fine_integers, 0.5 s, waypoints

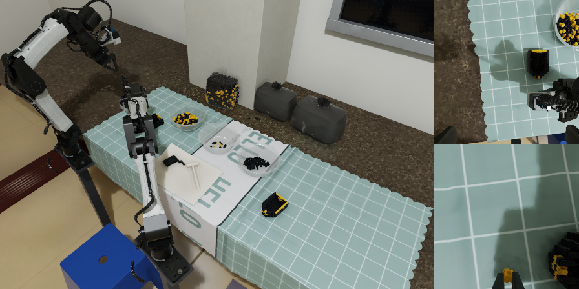R 268 247 45, 2 51 -86, 100 -2 1, 7. L 274 356 310, 46 -1 -89, 2 -100 2, 94. Camera -197 -759 921, 51 52 -69, 71 -70 0
26800,24650,4486,-19443,-19110,-5361,672,27437,35595,31000,30365,308,7341,9400

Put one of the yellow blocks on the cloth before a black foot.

26719,26233,3407,-19320,-18740,-5820,188,27434,35591,31006,30363,304,7342,9400
